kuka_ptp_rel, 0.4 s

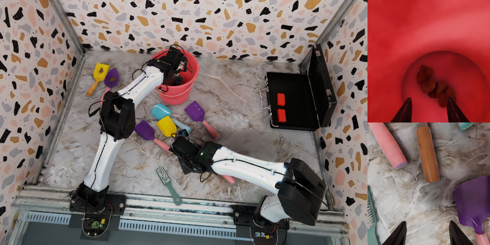R joints 64 92 59 -43 10 34, 173 -29 70, 29 14 -95, 47 -88 1, 51. L joints -26 144 129 -50 -8 3, 543 80 63, 46 -6 -89, -40 -91 -15, 38. Camera -90 -10 891, 46 2 -89, 8 -100 2

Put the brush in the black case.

R: PTP_REL {A1 11.84, A2 8.57, A3 9.53, A4 -1.13, A5 0.79, A6 3.04}
R: GRIP(56.3)
L: PTP_REL {A1 0.01, A2 0.12, A3 0.49, A4 -0.49, A5 -0.06, A6 0.05}
L: GRIP(37.9)
